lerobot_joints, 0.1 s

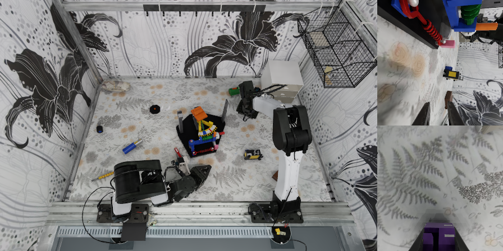R joints 11 126 88 -32 16 36, 485 -259 24, 39 -21 -90, -48 -88 0, 30. L joints -75 109 18 69 -25 -101, 169 -36 49, 64 -70 -32, 21 -24 95, 20. Camera -125 39 903, 52 1 -86, 0 -100 -1
{"right_j1.pos": 10.9, "right_j2.pos": 125.6, "right_j3.pos": 87.9, "right_j4.pos": -32.0, "right_j5.pos": 16.4, "right_j6.pos": 36.3, "right_grip.pos": 32, "left_j1.pos": -75.5, "left_j2.pos": 108.9, "left_j3.pos": 18.4, "left_j4.pos": 69.1, "left_j5.pos": -25.2, "left_j6.pos": -101.3, "left_grip.pos": 22}

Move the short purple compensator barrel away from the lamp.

{"right_j1.pos": 10.9, "right_j2.pos": 125.6, "right_j3.pos": 87.9, "right_j4.pos": -32.0, "right_j5.pos": 16.4, "right_j6.pos": 36.3, "right_grip.pos": 0, "left_j1.pos": -75.5, "left_j2.pos": 108.9, "left_j3.pos": 18.4, "left_j4.pos": 69.1, "left_j5.pos": -25.2, "left_j6.pos": -101.3, "left_grip.pos": 22}
